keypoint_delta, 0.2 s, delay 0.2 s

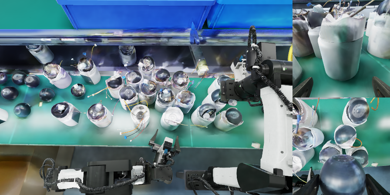R 313 563 250, 6 98 21, 100 -5 -6, 72. L 97 784 144, 31 10 95, 95 6 -31, 93. Camera 825, 0 92 39, 100 0 0

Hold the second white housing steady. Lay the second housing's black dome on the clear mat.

R535500507509500502499499494 L484423493496502506483509498
